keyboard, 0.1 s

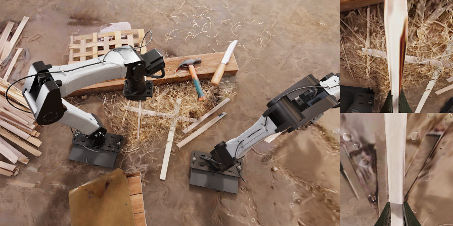R 526 810 347, -1 100 -1, 61 0 -79, 18. L -98 748 393, 1 100 1, 100 -1 -2, 9. Camera 872, 2 91 41, 100 -2 0

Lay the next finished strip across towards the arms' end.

R> x18 L> d2 f4 s13 e2 x9
